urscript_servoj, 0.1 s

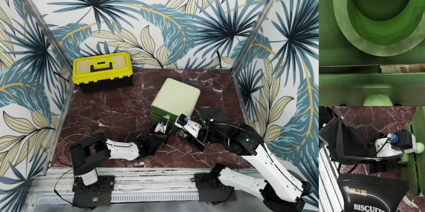R joints 46 53 75 -72 -11 -14, 137 -126 298, 29 59 -75, 89 -45 -1, 38. L joints -66 102 44 31 -37 -15, 268 -57 99, 82 -41 -40, -46 -89 -3, 44. Camera -111 -10 962, 50 -2 -86, -3 -100 1
servoj([0.7963, 0.9255, 1.3133, -1.2571, -0.1888, -0.2428]) # right
rq_move(146) # right
servoj([-1.1534, 1.7774, 0.7602, 0.5371, -0.6449, -0.2556]) # left
rq_move(130) # left

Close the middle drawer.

servoj([0.7961, 0.9281, 1.3297, -1.2540, -0.1872, -0.2412]) # right
rq_move(155) # right
servoj([-1.1497, 1.7831, 0.7906, 0.5691, -0.6433, -0.2462]) # left
rq_move(131) # left
